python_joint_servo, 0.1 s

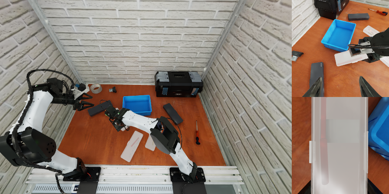R joints 58 127 106 -51 13 15, 297 104 69, 33 14 -93, 64 -76 12, 68. L joints 17 93 92 -77 52 76, 344 271 269, 34 -72 -60, -90 -43 0, 60. Camera -48 -57 800, 63 0 -78, 0 -100 1
right.servo_j([1.017, 2.224, 1.851, -0.882, 0.229, 0.260])
right.gripper.move(0.068)
left.servo_j([0.302, 1.631, 1.610, -1.351, 0.916, 1.335])
left.gripper.move(0.060)

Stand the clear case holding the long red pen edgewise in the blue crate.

right.servo_j([1.039, 2.155, 1.936, -0.997, 0.335, 0.171])
right.gripper.move(0.028)
